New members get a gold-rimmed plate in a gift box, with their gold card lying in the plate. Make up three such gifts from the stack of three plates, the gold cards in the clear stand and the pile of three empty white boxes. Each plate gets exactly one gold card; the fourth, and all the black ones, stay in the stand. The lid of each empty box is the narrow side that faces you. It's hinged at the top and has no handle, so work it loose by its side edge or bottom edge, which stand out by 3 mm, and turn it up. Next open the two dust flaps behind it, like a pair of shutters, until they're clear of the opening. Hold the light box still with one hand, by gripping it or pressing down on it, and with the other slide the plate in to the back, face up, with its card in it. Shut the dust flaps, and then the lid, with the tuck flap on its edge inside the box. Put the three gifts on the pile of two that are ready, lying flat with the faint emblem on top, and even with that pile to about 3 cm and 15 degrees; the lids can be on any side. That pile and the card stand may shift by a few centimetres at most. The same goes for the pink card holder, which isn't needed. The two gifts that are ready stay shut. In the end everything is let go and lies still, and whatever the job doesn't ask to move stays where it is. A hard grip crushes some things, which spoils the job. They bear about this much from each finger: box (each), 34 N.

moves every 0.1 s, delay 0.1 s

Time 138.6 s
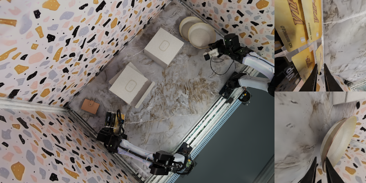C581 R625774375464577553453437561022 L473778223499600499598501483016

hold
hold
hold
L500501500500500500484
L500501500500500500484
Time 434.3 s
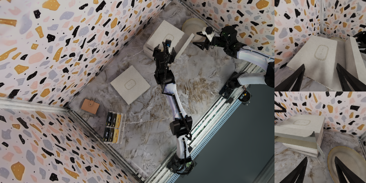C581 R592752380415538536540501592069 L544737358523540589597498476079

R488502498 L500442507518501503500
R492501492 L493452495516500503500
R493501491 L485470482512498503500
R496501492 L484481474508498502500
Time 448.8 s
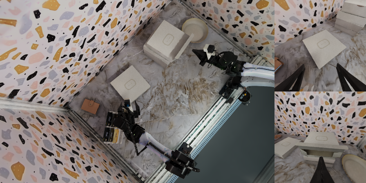C581 R582735352415508553553497585000 L488759277492555583599498511079

R496460502510507522500
R501466503507506517500
R492476511504504511500
R478488517502502506500
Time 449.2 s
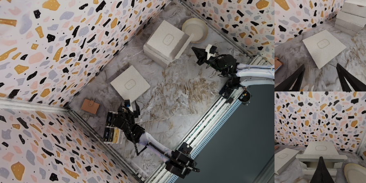C581 R580727353418490557557500582000 L488759277492555583599498511079

R476494517501501503500
R473486520502501505500
R470480521503500507500
R473480518503499507500
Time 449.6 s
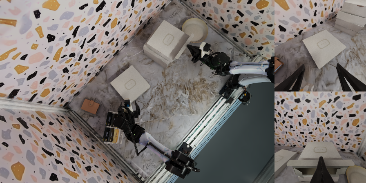C581 R572730359419492559559499581000 L488759277492555583599498511079

R483484510502499505500
R494483502502499505500
R496488500502499505500
R496495500502499505500
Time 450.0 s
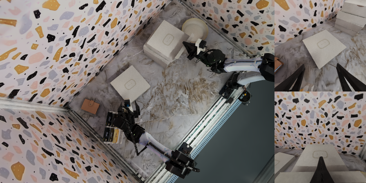C581 R568730362420490559559500581000 L488759277492555583599498511079

R496502500501499504500
R497508500
R499511499
R499512499
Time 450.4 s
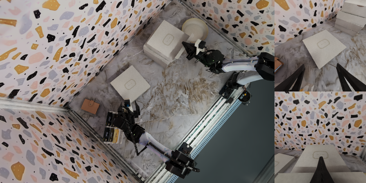C581 R568732362420489558559500581000 L488759277492555583599498511079

R499513499
R499515499
R498515499
R498514500499499497500
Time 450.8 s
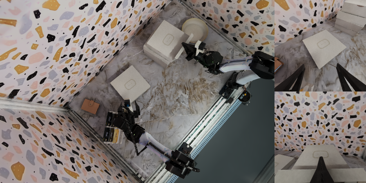C581 R568733362420483558559501581000 L488759277492555583599498511079

R497514500498499495500
R497515500498499495500
R497515500498499495500
R497515500498499495500
R498506500498499495500
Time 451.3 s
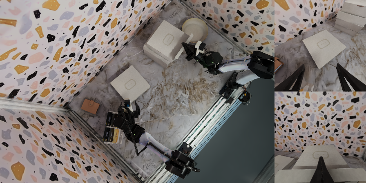C581 R568733362420482558559502581000 L488759277492555583599498511079

R499496499498500495500
R499488499498500495500
R499479499498500496500
R498478500
